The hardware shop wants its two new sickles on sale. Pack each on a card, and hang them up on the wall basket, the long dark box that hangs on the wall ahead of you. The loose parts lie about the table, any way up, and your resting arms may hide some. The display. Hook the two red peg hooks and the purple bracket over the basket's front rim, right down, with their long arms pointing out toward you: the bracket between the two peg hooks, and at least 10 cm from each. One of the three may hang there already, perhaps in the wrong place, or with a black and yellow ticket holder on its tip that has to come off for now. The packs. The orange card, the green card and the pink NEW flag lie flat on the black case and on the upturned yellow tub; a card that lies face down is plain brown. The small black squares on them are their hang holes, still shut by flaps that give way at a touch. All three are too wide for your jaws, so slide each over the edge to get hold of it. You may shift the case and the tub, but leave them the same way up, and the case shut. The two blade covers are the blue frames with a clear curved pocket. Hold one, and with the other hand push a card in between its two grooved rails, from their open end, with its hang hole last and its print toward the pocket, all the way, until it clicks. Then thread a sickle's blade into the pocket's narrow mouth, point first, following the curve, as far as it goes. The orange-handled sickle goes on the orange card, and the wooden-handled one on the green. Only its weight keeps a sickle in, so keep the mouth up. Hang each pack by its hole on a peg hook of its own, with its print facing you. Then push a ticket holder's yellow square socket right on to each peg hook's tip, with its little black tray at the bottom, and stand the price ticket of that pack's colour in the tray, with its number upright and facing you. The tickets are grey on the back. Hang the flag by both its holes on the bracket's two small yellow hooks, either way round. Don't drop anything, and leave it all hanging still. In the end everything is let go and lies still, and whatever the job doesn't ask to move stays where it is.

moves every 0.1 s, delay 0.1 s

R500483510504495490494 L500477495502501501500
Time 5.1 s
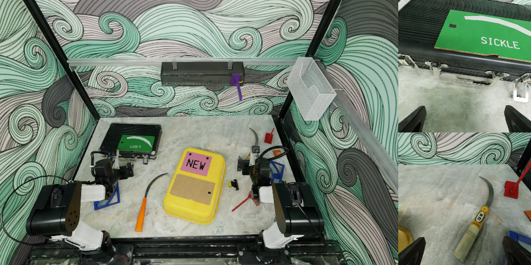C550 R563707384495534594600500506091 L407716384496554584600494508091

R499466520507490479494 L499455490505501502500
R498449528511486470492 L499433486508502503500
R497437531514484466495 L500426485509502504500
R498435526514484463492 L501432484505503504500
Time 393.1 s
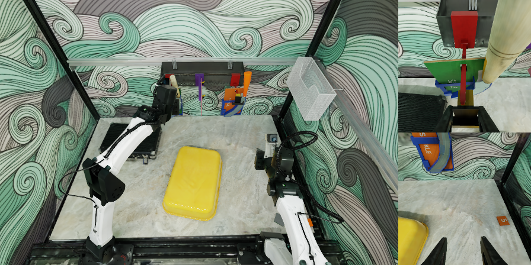C550 R568671370495536593600500505038 L469647424495544590600504504028

L498494503
L498494502
L499496502
L500498501
L500498501
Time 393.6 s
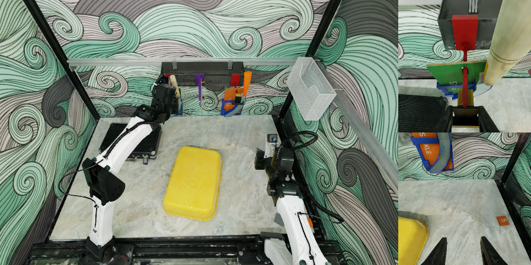C550 R568671370495536593600500505038 L469646424495543590600505503028

L500498500
L500498500
L500498500
L500498500
L500498500
L500498500
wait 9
L501499493
L502501487
L502501480
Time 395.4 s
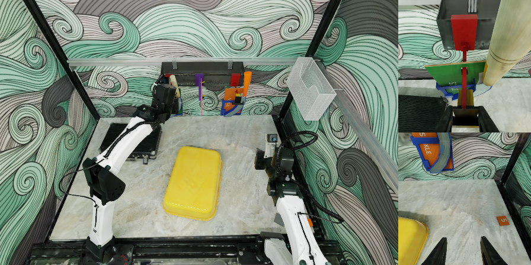C550 R568671370495536593600500505038 L469648424495544590600505503028

L499495475
L500484475503500498490
L500479478503500497490
L499476485503499498490
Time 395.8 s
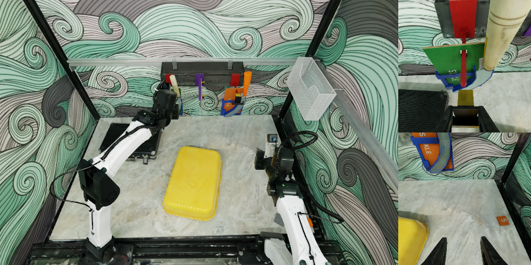C550 R568671370495536593600500505038 L469649419496544590600505502028

L498478489
L498483493
L497486496
L497495499499499500490
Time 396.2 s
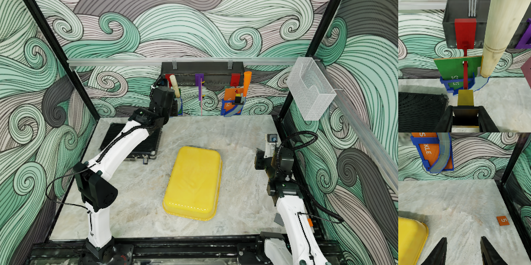C550 R568671370495536593600500505038 L469641419496539592600502503028

L497503500
L498508499496499502490
L500508499496500502490
L500509499496500502490
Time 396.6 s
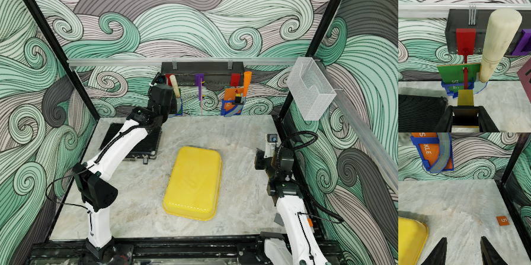C550 R568671370495536593600500505038 L469639418496538592600501503028

L500511499496500502490
L500512499496500502490
L500512499496500502490
L500512499496500502490
L500510499497500502490
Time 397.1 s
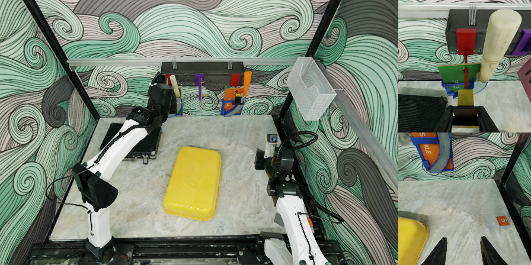C550 R568671370495536593600500505038 L469640418496540592600503503028

L500506499
hold
hold
hold
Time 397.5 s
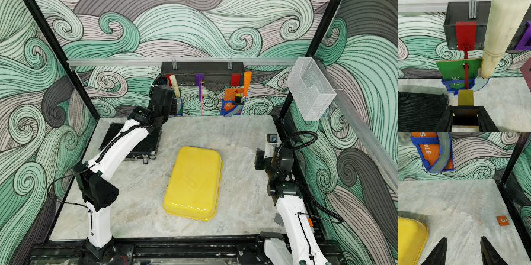C550 R568671370495536593600500505038 L469642418495541591600503503028

L500502501499499499490
L500505502
L501507503
L502507504
L502508504499500500490
L502510504
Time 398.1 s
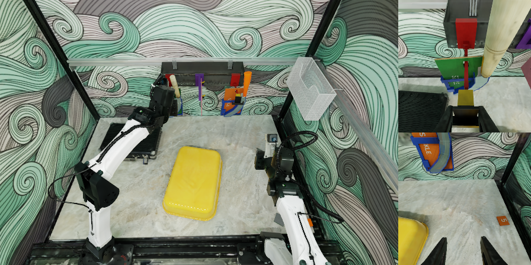C550 R568671370495536593600500505038 L469643418495542591600503504028

L501508506
L500505507
L500503509
L499502511
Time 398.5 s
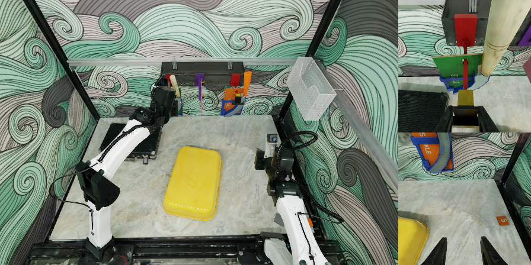C550 R568671370495536593600500505038 L469645419495543590600504504028

L500500500
L500500500500500500490
hold
hold
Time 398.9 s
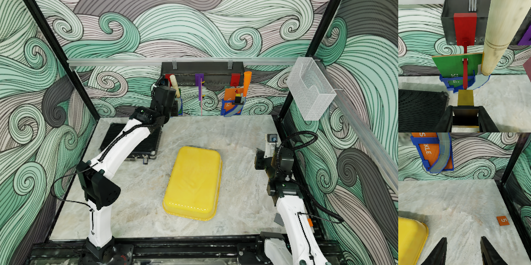C550 R568671370495536593600500505038 L469645419495544590600504504028

L500498504501500499490
L499497507503500499490
L499497507503500499490
L499497510503500499490
L500497513503500498490
L500497515503500498490
L499497518503500498490
L500500500500500500490
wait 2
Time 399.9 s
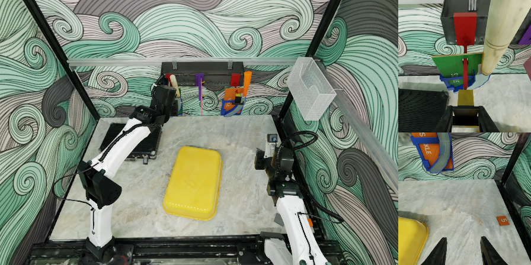C550 R568671370495536593600500505038 L469645419495545589600505503028

L499498501
L499495501
L499495501
L499494500
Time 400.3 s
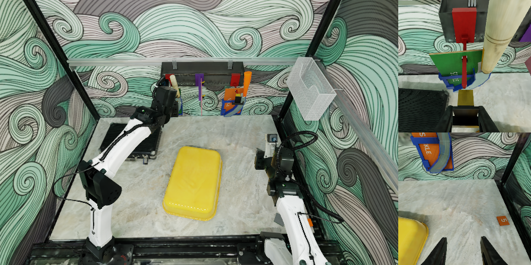C550 R568671370495536593600500505038 L469646419495545589600505503028

L499493495503500498490
L500491490505500497490
L500490490505500497490
L500476492506500497490
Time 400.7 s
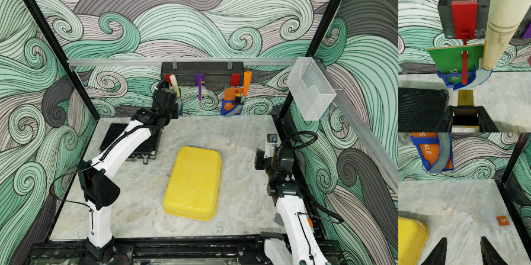C550 R568671370495536593600500505038 L469650418494546589600506503028

L500466495506499497490
L498468497505499497490
L497472500504499498490
L496486502
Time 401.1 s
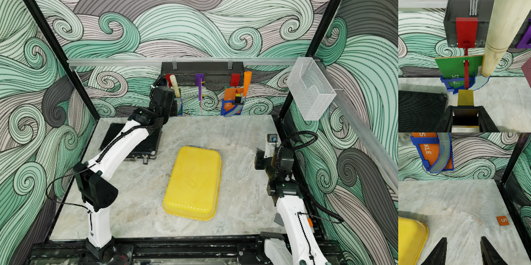C550 R568671370495536593600500505038 L468642418496541591600502504028

L497496502500500501490
L500502502
L500505502
L501505502
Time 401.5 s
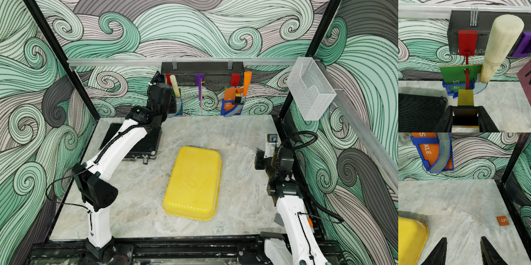C550 R568671370495536593600500505038 L468638418496539592600500504028

L501505502
L501505501
L501505501
L501504501
L501503501
hold
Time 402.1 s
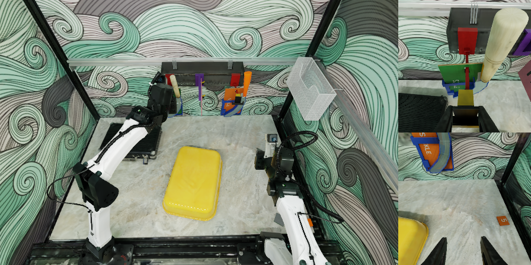C550 R568671370495536593600500505038 L468640419496540592600502504028

hold
L500497499
L500498499
hold
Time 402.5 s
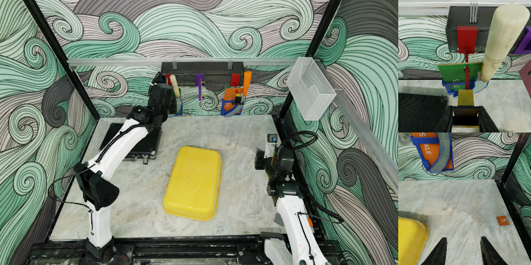C550 R568671370495536593600500505038 L468640419496540591600502504028

hold
hold
L500499500500500499490
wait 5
L499500500499499499490
L500501499
L500502500
L501506501
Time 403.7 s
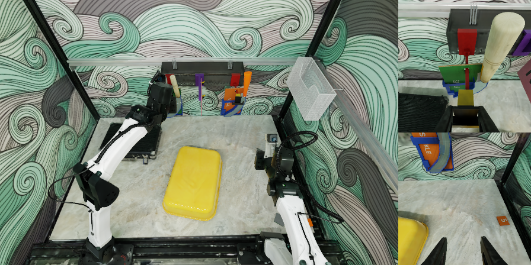C550 R568671370495536593600500505038 L468638418496540592600501504028

L501506501
L501506501
L501506501
L501506501
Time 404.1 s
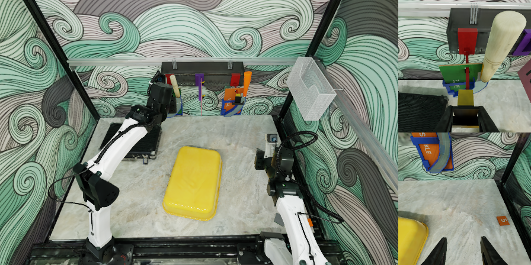C550 R568671370495536593600500505038 L468639418496540591600501504028

L501505501
L501505501
L501503500
hold
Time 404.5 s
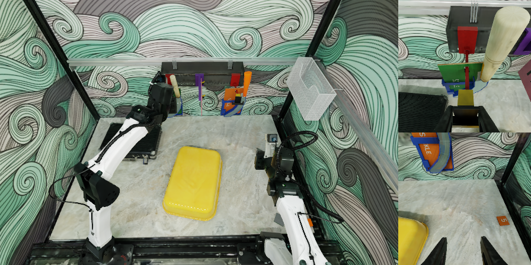C550 R568671370495536593600500505038 L468640419496541591600501504028

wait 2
L501502499
L502503498
L502502498
L501501498
hold
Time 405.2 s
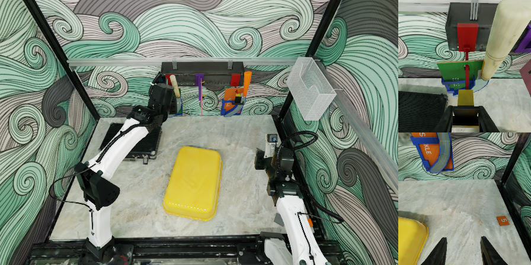C550 R568671370495536593600500505038 L468641419496542591600501504028

hold
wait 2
L499498499
L500497499
L500496499
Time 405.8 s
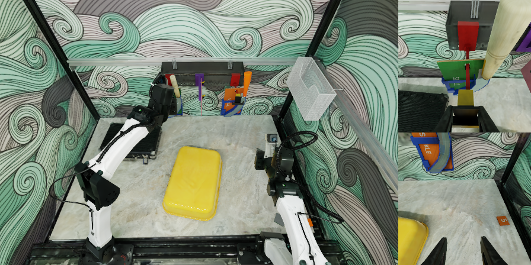C550 R568671370495536593600500505038 L468642419495542591600502505028

L500496499
L500496499
L501496499
L501495499
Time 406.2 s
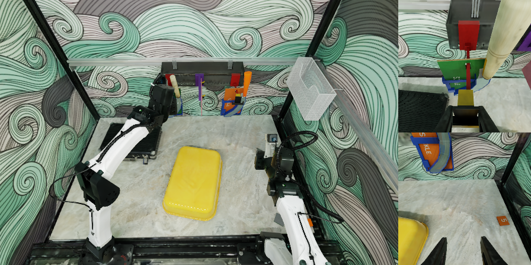C550 R568671370495536593600500505038 L468642419495542591600502505028

L501495499
L500495499
L500496499
L500496499
L500496499
L500497499
L500497499
L500497499
L499497499
L499497499
L499497499
L499497499
hold
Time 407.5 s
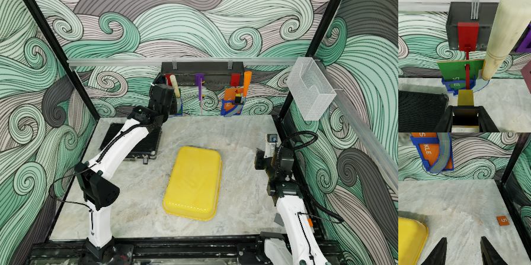C550 R568671370495536593600500505038 L468641419495541591600502505028

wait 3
L501501500
L502501500500501499490
L502504501499501500490
L503506502
L503509503
L504511504498501501490
L502511506498501500490
L500511507499500500490
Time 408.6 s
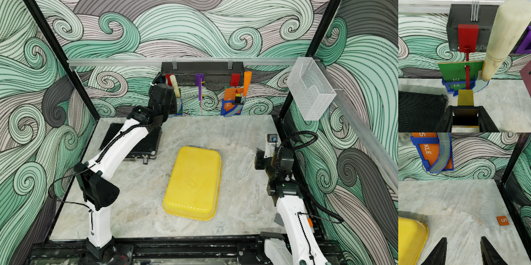C550 R568671370495536593600500505038 L468641419495541591600501505028

L500510510
L501511512
L502512513
L502511516
